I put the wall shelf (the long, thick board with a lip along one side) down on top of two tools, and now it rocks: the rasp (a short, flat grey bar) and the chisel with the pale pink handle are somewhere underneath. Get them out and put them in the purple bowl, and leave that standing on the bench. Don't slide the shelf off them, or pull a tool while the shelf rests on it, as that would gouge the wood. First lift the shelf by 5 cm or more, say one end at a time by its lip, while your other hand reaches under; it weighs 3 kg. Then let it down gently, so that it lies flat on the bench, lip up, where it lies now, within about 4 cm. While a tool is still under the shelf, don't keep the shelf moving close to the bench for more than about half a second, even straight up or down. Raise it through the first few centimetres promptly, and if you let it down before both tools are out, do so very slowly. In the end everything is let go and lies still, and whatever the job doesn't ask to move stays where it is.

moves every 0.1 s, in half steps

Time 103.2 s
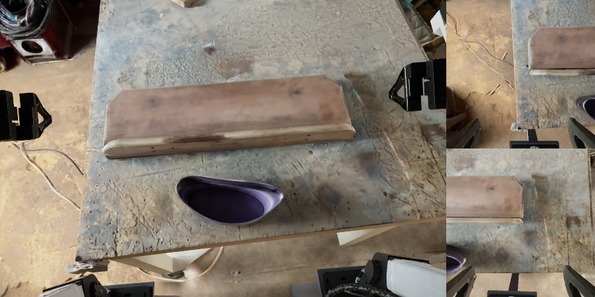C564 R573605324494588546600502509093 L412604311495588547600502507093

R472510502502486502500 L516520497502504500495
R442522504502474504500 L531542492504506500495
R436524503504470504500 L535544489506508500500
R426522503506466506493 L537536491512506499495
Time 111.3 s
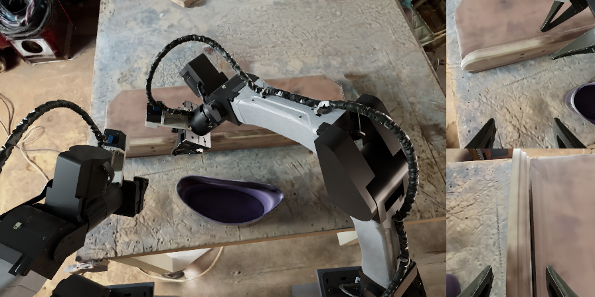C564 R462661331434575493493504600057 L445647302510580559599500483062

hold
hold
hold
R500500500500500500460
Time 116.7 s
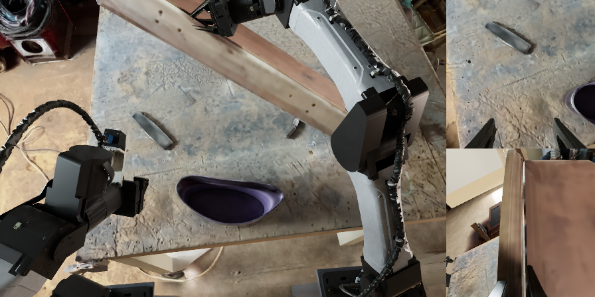C564 R474612374407537509522531592018 L446647302510580559599500483062

R489414511547508515490
R496410506545506513490
R504398506545506513490
R511386511547506515490
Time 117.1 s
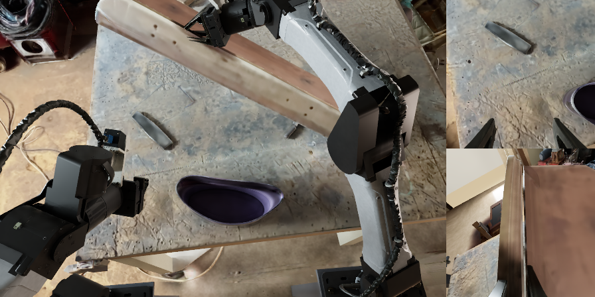C564 R471618372408539508522535591018 L446647302510580559599500483062

R513382513549506514490
R513380513549506514490
R515380513549506514490
R513380513549506514490
R513380513549506514490
R513380513549506514490
R513382513549506514490
R513382511549506514490
R513382509547504515490
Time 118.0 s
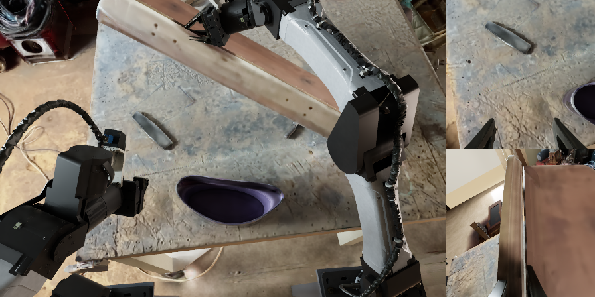C564 R471618373408539510524534591018 L446647302510580559599500483062

R512380505547502515490
R510378501545500517490
R508376497545498517490
R504376494545498517490
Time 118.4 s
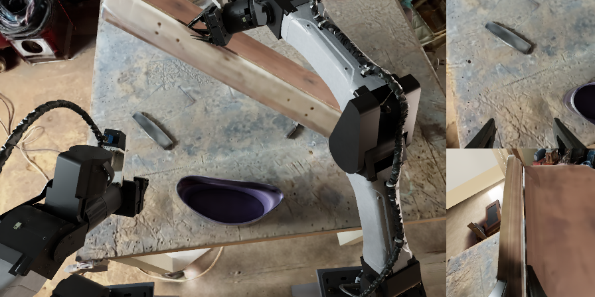C564 R473619375409540512526533591018 L446647302510580559599500483062

R501374492545496517490
R499374490545496517490
R499372490544496519490
R499372490544496519490
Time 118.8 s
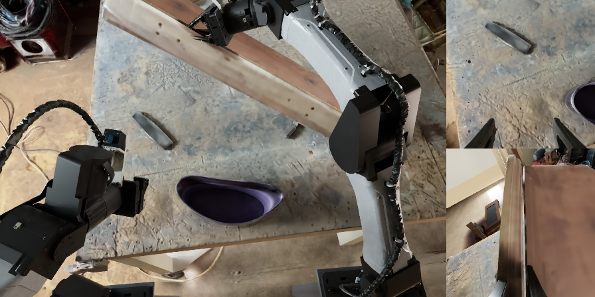C564 R473619375409540512526532591018 L446647302510580559599500483062

R498394494539496515490 L500508522496486498500
R496418498533496514490 L499514542492472499500
R496416500533498514490 L499518562492460497500
R494416500533498516490 L498510578496452496500
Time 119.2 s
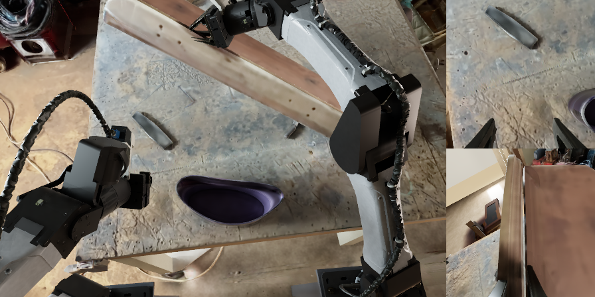C564 R473620374410541512526532591018 L446653305503586551600500493062

R494414502533498516490 L496496587502448494500
R494412504533498516490 L497486590506446494500
R492410507531498518490 L497490590504446494500
R492410507531498518490 L492500585502446496500
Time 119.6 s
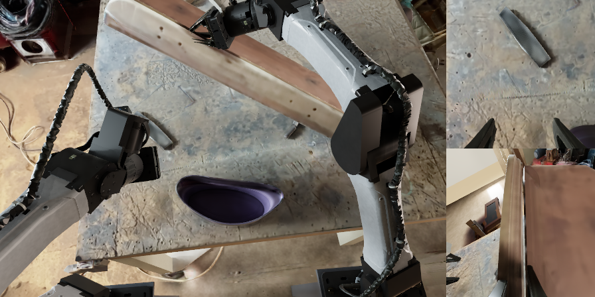C564 R473620374410541511526531591018 L447655317493588547599499516062

R492410507531498518490 L490506581500444496500
R492410507531498518490 L490510579498444496500
R493410509531498518490 L488516581496444496500
R492410507531498518490 L484522577494444498500
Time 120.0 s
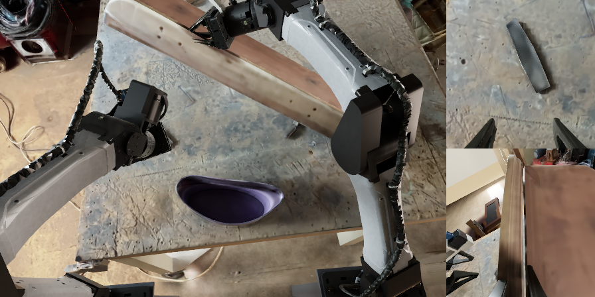C564 R473620374410541511526531591018 L448659329486590541592497538062

R493410509531498518490 L479530572492446501500
R493410509531498518490 L478534562492452501500
R493410509531500516490 L478532550492458503500
R493410509531500516490 L479526538492464503500
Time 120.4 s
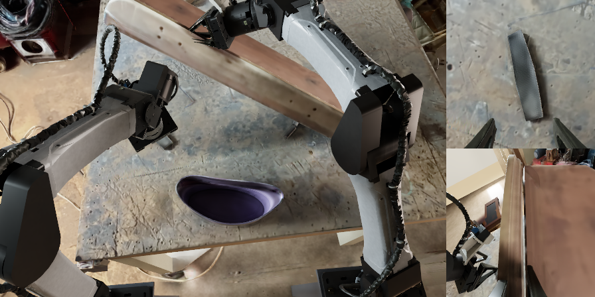C564 R473620374410541511526531591018 L448665339480592533583498556062

R493410509531500516490 L480520532494470504500
R493410509533500516490 L480518526494474504500
R493410509533498516490 L479516520494478506500
R493410509531500516490 L477516518494480506500
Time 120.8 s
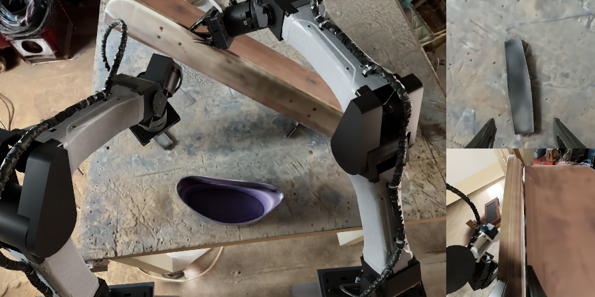C564 R474620374410541511526531591018 L449667344478593530577497564062

R493412509531500516490 L477514516494482506500
R493412509533500516490 L477514516494484506500
R493414509533498516490 L479514516494484506500
R493414509533498516490 L481514511494486506500
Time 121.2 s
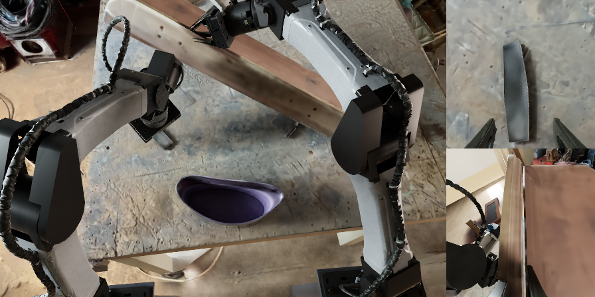C564 R474620374410541512526531591018 L448668346477593528573497568062

R491414509531498516490 L480510505495490508500
R490418507531498516490 L478508502497492508500
R488420507531498516490 L478506502497492508500
R489426509531498516490 L480506501497494508500
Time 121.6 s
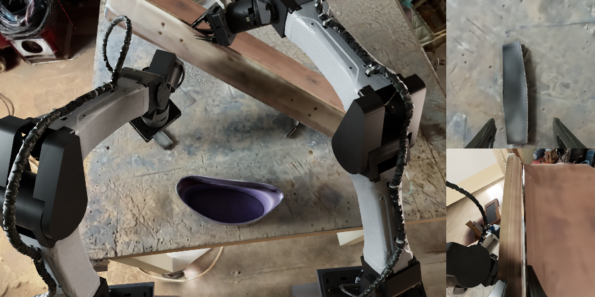C564 R475618374410541512527531591018 L448669346477593527572498569062

R489426509531498516490 L480506501497494508500
R489426509531498516490 L482504501496494506500
R489426509531498516490 L488504501498496504500
R491426509531498516490 L494500500
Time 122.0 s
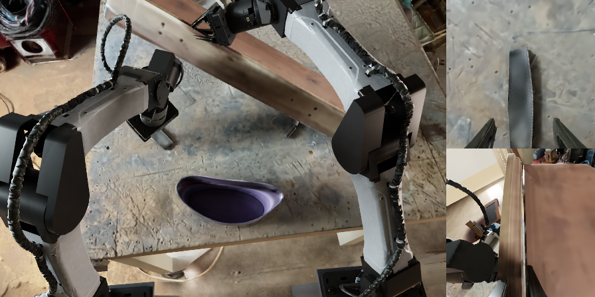C564 R475618374410541512527531591018 L446670347473593525570501571062

R491426509531498516490 L498500500
R491426509531498516490
R491426509531498516490
R491426509531500516490
R491426509531500516490 L494514506
R491426509533500516490 L489526513
R491424509533500516490 L487532515
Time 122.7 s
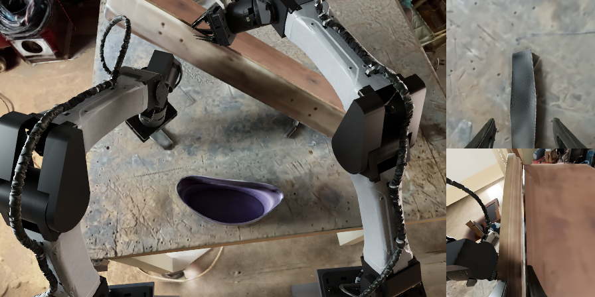C564 R474619374410541512526531591018 L444671347472593524569502572062

R491424509533500516490 L489534515
R493422511533500516490 L495530512
R495418512533500516490 L497526508
R499412516533502518490 L496526504
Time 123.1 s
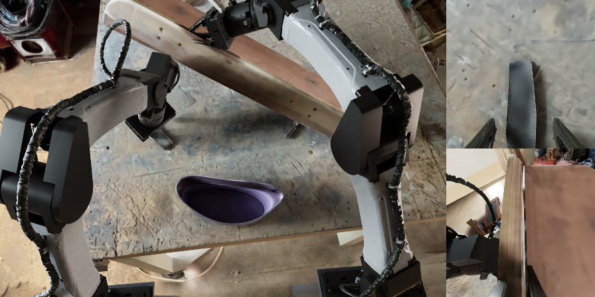C564 R473620373410542511525531591018 L443675350472593525569501572062

R499412518533502518490 L498528500
R499410518533502518490 L500532496
R499410518533502518490 L500532494
R499412516533502518490 L501526492496502500488
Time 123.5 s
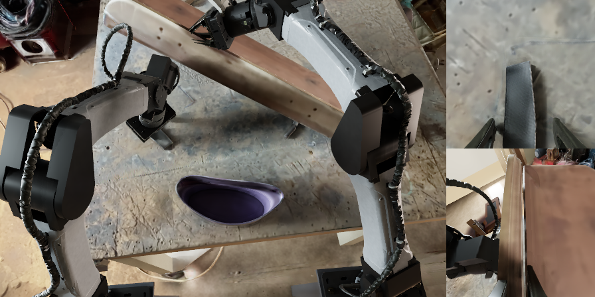C564 R473620373410542511525531591018 L443677350472593525569501572059

R499410516533502518490 L501520492496502500488
R497410516533502518490 L501520492496502500490
R497410514533500518490 L501520492498502498495
R495410514533500518490 L504520494498502498460
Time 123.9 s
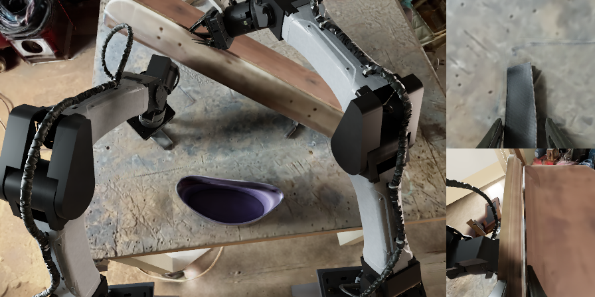C564 R473620373410542511525531591018 L442677350471592526569501572039

R495412512533500518490 L503520492496504498460
R493412513533500518490 L503520490496502498469
R493412513533500516490 L503520488494502498469
R493412513533500516490 L503520488494502498469
